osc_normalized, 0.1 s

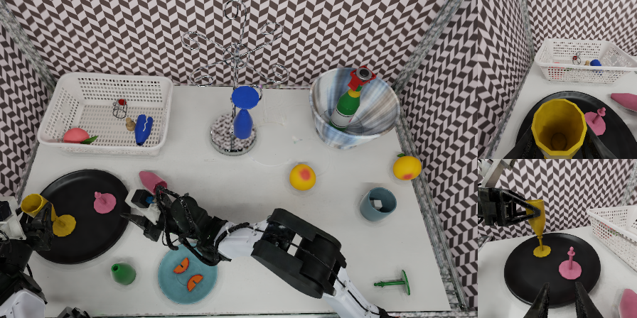R 270 239 101, 30 95 -13, 95 -30 -1, 29. L 258 432 141, 97 0 -24, 1 -100 3, 46. Camera -12 4 851, 49 -4 -87, -2 -100 3

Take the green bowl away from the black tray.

[0.000, 0.000, 0.000, 0.000, 0.000, 0.000, 0.37, 0.001, -0.001, -0.002, 0.000, 0.000, 0.000, 1.00]
